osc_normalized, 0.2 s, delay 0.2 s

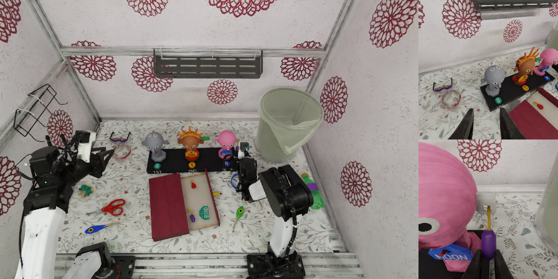R 444 -204 93, 96 9 -25, 8 -100 -5, 15. L 298 285 304, 86 -37 -34, -39 -92 1, 29. Camera -134 -58 887, 64 -1 -77, -1 -100 1

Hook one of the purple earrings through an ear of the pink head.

[0.000, 0.005, 0.002, 0.001, 0.002, 0.005, 1.00, 0.000, 0.000, 0.000, 0.000, 0.000, 0.000, 0.37]
